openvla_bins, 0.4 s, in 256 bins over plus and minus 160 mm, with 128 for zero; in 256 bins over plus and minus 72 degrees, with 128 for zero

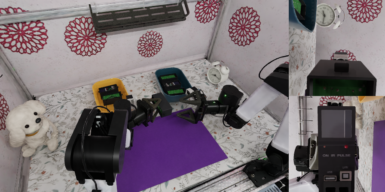R 150 49 682, -100 2 -1, 1 72 69, 85. L 57 34 694, 77 -40 50, 5 -75 -66, 40. Camera 651, 0 -72 -69

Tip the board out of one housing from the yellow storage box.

111 129 137 126 132 128 233 128 128 128 128 128 128 0
